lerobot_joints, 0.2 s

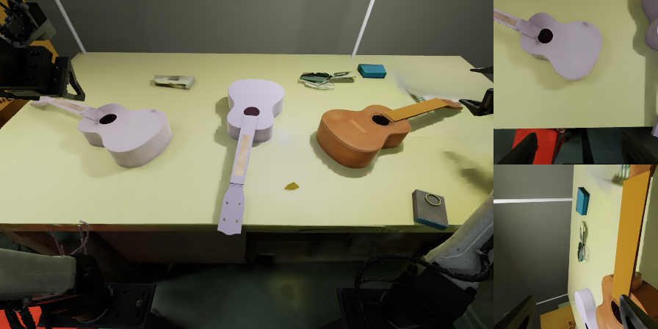R joints -45 133 118 -22 -55 58, 515 -616 197, 90 27 -35, -34 -9 -94, 79. L joints 13 77 99 -83 6 12, 278 348 311, 50 1 -87, 1 -100 0, 80. Camera -85 -3 553, 65 1 -76, 2 -100 0
{"right_j1.pos": -44.8, "right_j2.pos": 133.4, "right_j3.pos": 118.1, "right_j4.pos": -22.1, "right_j5.pos": -55.3, "right_j6.pos": 58.1, "right_grip.pos": 85, "left_j1.pos": 13.3, "left_j2.pos": 76.8, "left_j3.pos": 98.9, "left_j4.pos": -82.9, "left_j5.pos": 6.2, "left_j6.pos": 11.5, "left_grip.pos": 85}

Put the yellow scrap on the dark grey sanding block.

{"right_j1.pos": -44.9, "right_j2.pos": 132.5, "right_j3.pos": 117.5, "right_j4.pos": -20.9, "right_j5.pos": -57.5, "right_j6.pos": 58.1, "right_grip.pos": 85, "left_j1.pos": 13.3, "left_j2.pos": 76.8, "left_j3.pos": 98.9, "left_j4.pos": -82.9, "left_j5.pos": 6.2, "left_j6.pos": 11.5, "left_grip.pos": 85}
